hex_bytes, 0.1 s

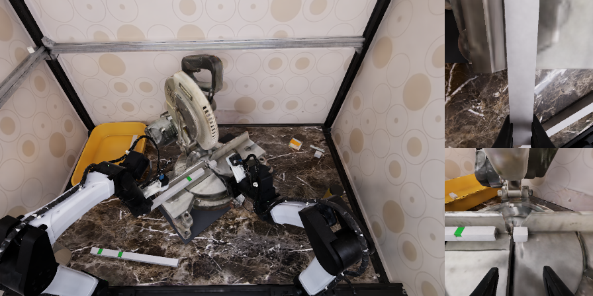R 11 748 508, -62 33 71, 76 1 65, 48. L -266 771 382, 10 99 9, 66 0 -75, 20. Camera 882, -1 77 64, 100 1 0

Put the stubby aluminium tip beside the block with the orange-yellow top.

8108048807F880A80780B800800800800800800FFF
